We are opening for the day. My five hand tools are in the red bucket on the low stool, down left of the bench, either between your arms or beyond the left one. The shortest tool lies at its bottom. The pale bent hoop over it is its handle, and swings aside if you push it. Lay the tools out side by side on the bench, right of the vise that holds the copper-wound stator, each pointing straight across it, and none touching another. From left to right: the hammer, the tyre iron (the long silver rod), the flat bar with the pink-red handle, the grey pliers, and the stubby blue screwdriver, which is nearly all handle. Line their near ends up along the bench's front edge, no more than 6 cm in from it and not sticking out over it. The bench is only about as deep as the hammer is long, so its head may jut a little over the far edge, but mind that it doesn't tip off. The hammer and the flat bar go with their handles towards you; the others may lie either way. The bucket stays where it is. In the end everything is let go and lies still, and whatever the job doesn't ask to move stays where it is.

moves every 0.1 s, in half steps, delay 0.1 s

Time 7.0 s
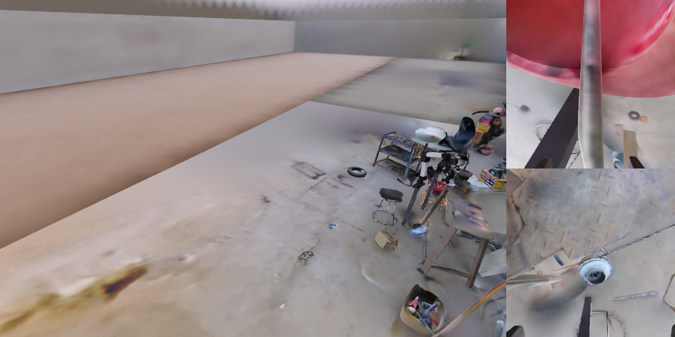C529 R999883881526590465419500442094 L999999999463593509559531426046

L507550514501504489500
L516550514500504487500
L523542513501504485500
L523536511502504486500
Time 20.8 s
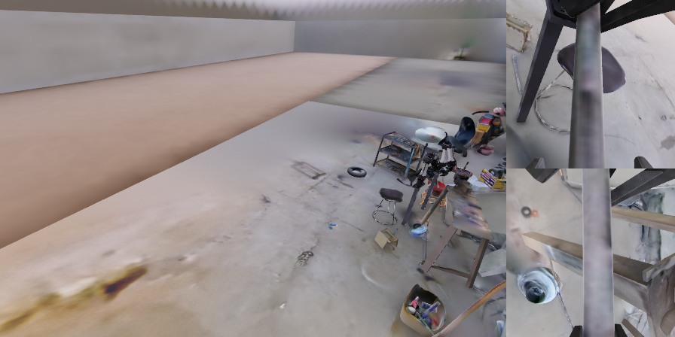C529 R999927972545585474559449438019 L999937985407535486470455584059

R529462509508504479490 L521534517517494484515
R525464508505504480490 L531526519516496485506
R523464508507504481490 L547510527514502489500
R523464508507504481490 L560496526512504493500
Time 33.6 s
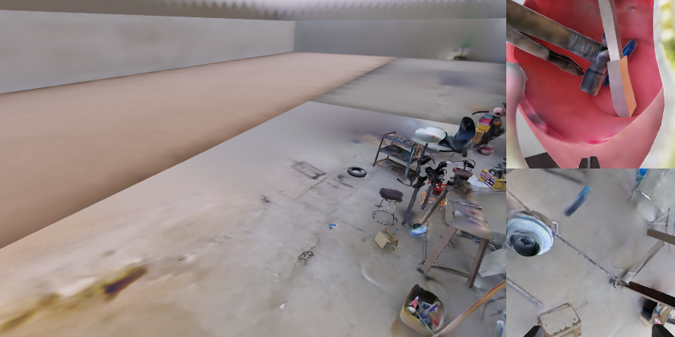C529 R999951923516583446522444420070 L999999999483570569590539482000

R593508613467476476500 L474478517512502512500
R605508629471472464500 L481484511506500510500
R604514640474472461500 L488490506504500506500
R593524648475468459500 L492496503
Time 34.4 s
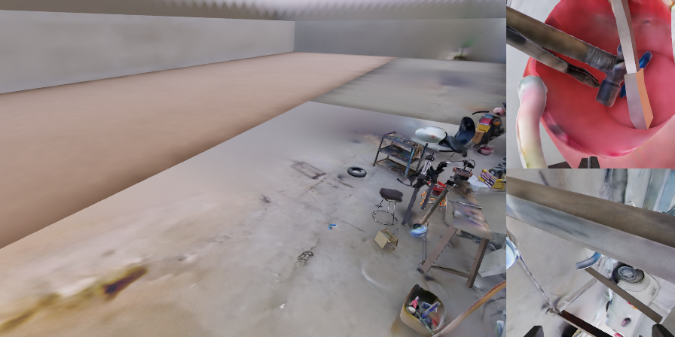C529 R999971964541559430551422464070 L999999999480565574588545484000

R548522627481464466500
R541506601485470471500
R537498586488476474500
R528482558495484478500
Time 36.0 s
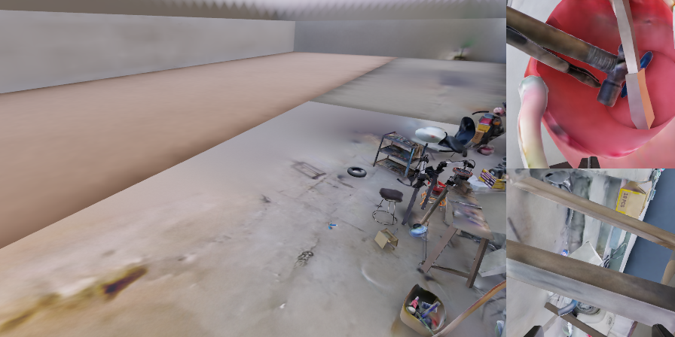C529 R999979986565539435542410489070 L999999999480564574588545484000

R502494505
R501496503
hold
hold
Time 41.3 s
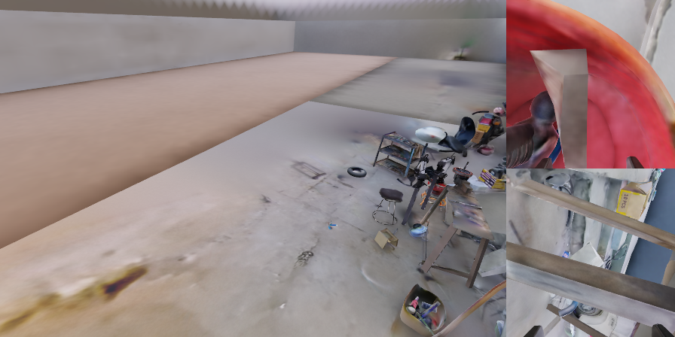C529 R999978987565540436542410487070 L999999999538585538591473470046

L492546503493502510500
L493538501494504508500
L497530501495504506500
L495520497496504505500
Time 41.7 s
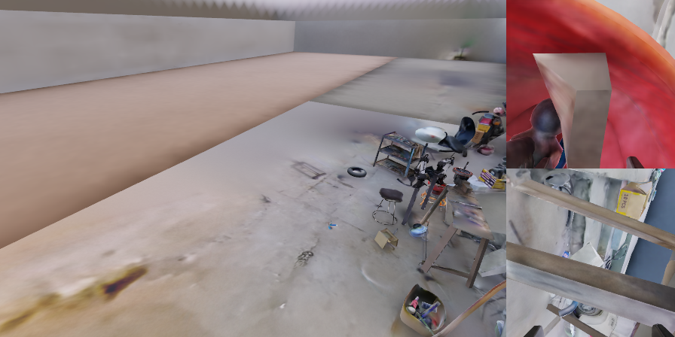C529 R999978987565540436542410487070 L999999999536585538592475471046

L494514495496504505500
L494510493496504505500
L494510495494504504500
L495510496496504503460
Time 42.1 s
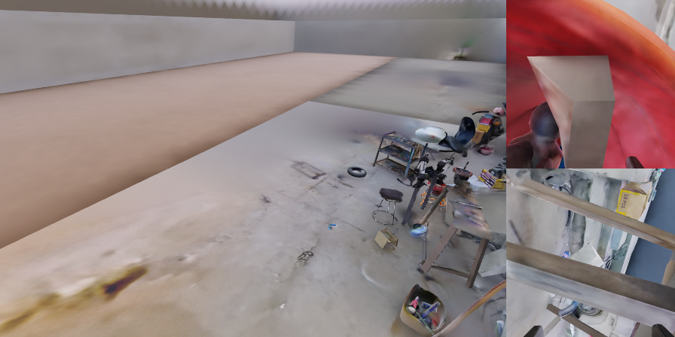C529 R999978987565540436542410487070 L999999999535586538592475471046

L495508496496504503460
L505504494496504500473
L505504494497504501473
L505504494497504501473
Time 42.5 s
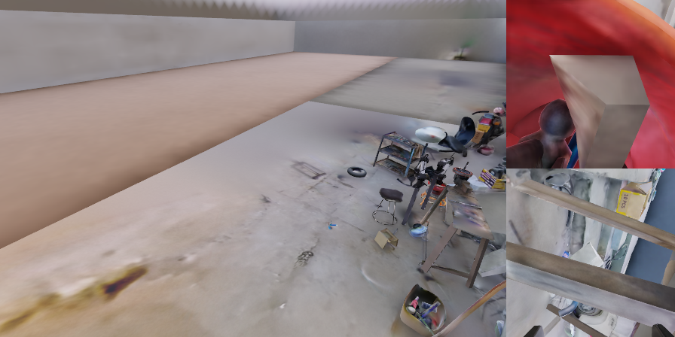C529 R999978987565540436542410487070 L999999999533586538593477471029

L510496498499504497490
L515488501
L514476498
L512464497
L514446498
L513430495
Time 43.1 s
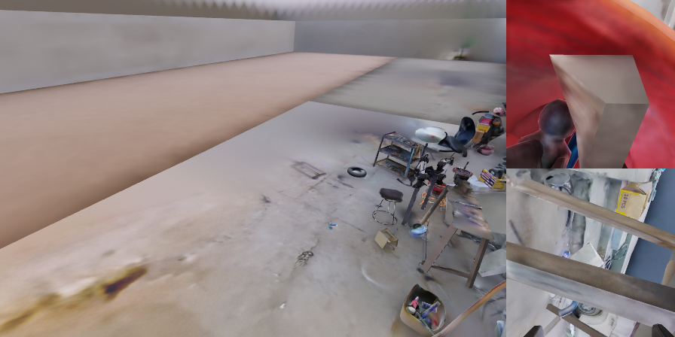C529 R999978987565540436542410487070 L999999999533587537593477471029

L515418496501500494490
L517414497502500492490
L518434500502500492490
L521452503503498493490
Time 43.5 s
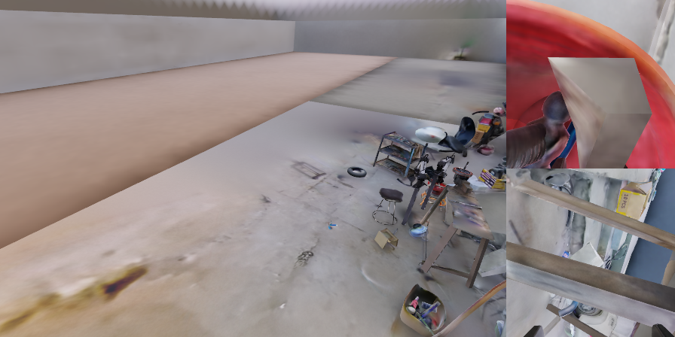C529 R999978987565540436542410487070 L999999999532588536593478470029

L522468506504498491490
L519470507503498493490
L519472507503498493490
L519472507503498493490
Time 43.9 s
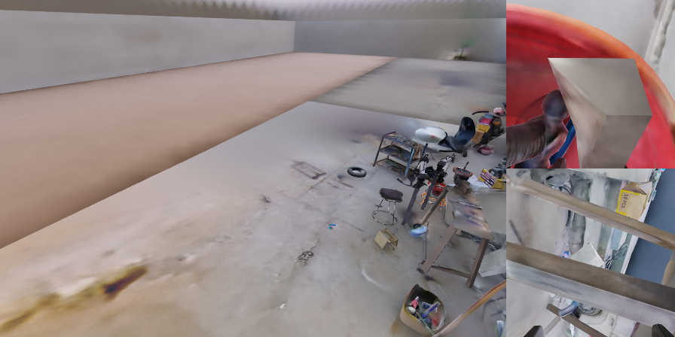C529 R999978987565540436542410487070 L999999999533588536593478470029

L519474507503498493490
L515480510503496493490
L511488510503496493490
L509492509503496495490
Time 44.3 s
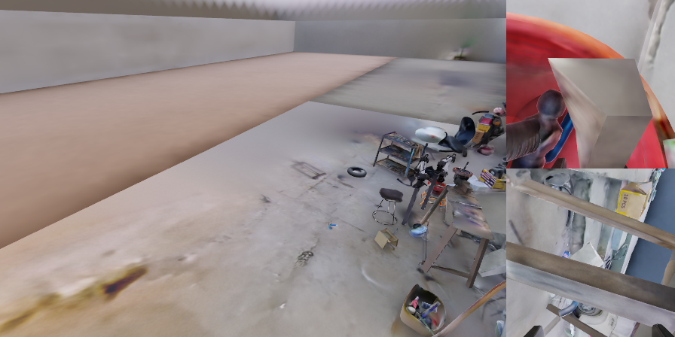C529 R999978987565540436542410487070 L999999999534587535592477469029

L509494509503496495490
L509494509503498495490
L509494509503498495490
L508496506
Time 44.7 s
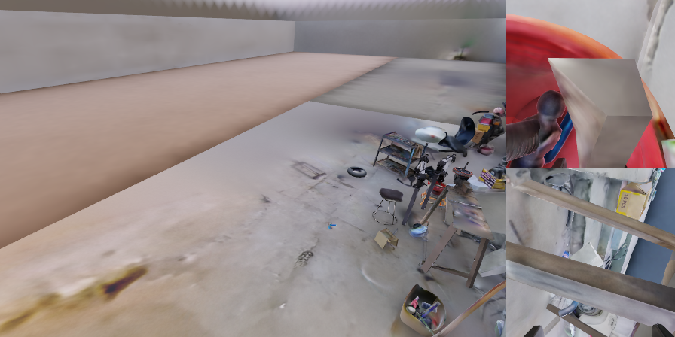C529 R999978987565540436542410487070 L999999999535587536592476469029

L505498504
hold
hold
hold
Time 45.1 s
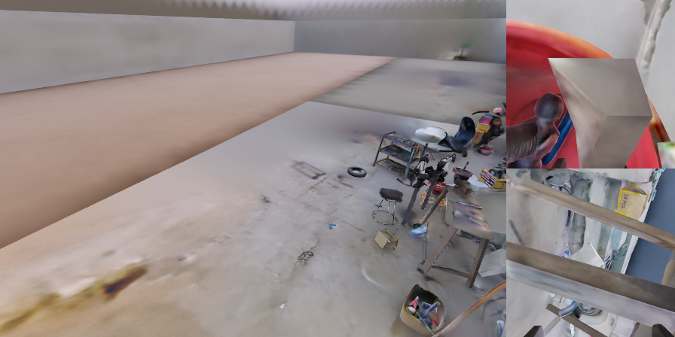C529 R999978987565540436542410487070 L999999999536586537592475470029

hold
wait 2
L503484512
L503464526
L505442531
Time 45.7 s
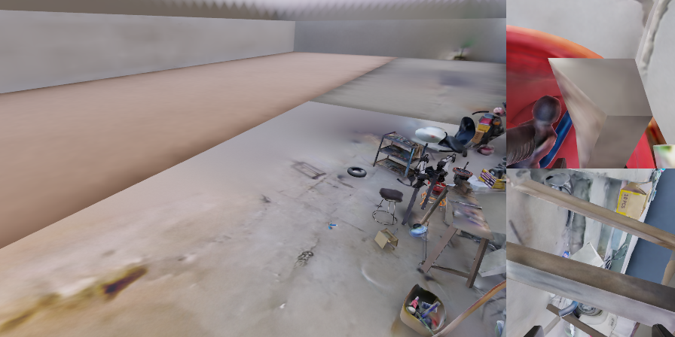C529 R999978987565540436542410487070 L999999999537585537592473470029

L497432530
L481442513492504512490
L467456495485504517490
L456478481474506521490
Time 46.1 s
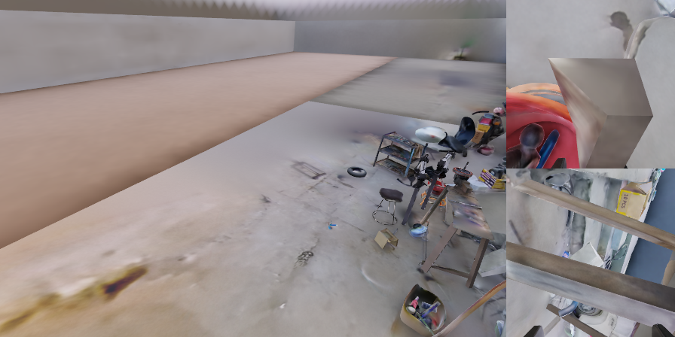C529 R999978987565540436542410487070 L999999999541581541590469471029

L450492474467506522490
L446502465458506522490
L442504459454506522490
L438496449447506523490
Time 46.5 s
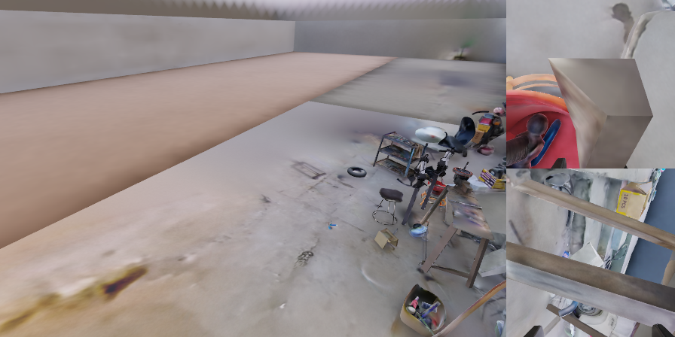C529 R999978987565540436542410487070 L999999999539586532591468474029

L437490441442506524490
L434478424436508527490
L433470413433510528490
L429462380433516539490
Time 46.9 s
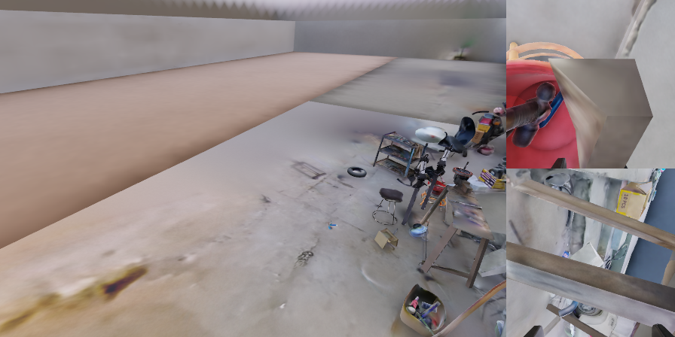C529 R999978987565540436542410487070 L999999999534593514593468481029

L424456353433520548490
L417464317445528560490
L411474287454536569490
L393486272468542573490
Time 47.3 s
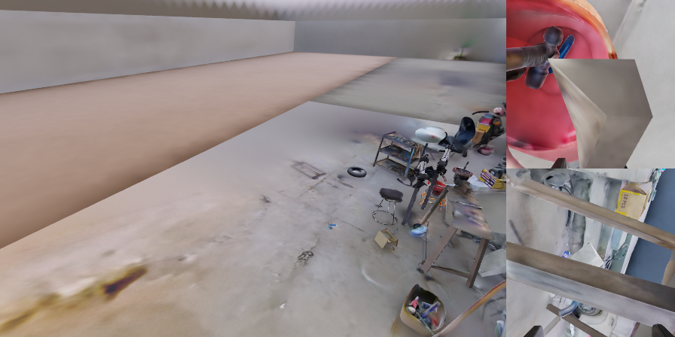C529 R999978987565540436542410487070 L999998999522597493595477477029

L372492284481538577490
L359492316496534573490
L362490344506530567490
L352486368512528559490
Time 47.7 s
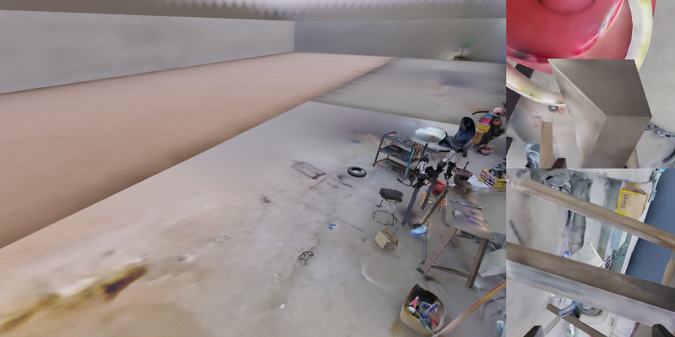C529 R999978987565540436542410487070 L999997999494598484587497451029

L344482386515528556490
L334480406515528552490
L329480421516528550490
L327478436515526547490
